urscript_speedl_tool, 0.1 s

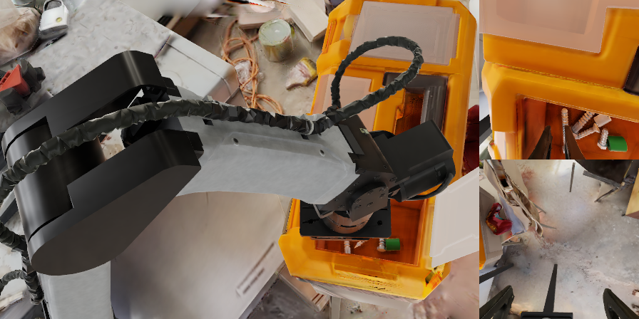R 446 399 100, 20 88 43, 91 0 -41, 93. L 12 726 272, -6 98 20, 100 7 -6, 15. Camera 713, -14 88 45, 99 16 0

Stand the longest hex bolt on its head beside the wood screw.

speedl(in_tool([0.000, 0.000, 0.000, 0.00, 0.00, 0.00]), a=5) # right
rq_move(0) # right
speedl(in_tool([0.000, 0.000, 0.000, -0.03, -0.01, -0.01]), a=5) # left
rq_move(216) # left
